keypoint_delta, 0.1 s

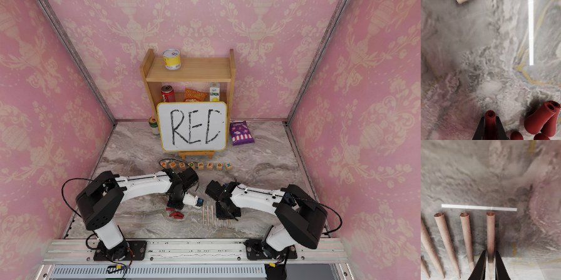R 69 861 254, 0 100 0, 100 0 5, 10. L -147 861 310, 0 100 0, -22 0 -98, 13. Camera 874, 0 78 63, 100 1 0

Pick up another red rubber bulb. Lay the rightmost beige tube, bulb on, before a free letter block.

R502504499513500499492500498 L498505498498500505495501489
